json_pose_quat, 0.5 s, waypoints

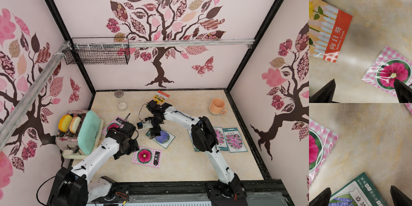R 333 102 50, -12 44 -89, 95 32 3, 93. L 195 224 76, 16 1 -99, 35 -93 5, 94. Camera -119 67 888, 64 -1 -77, -2 -100 -1
{"right": {"position": [0.333, 0.102, 0.050], "rotation": [0.183, -0.566, -0.790, -0.149], "gripper": 0.093}, "left": {"position": [0.195, 0.224, 0.076], "rotation": [0.012, 0.980, 0.180, 0.081], "gripper": 0.094}}

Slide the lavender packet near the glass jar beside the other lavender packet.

{"right": {"position": [0.331, 0.100, 0.039], "rotation": [0.184, -0.572, -0.786, -0.144], "gripper": 0.094}, "left": {"position": [0.190, 0.214, 0.082], "rotation": [0.015, 0.981, 0.183, 0.066]}}
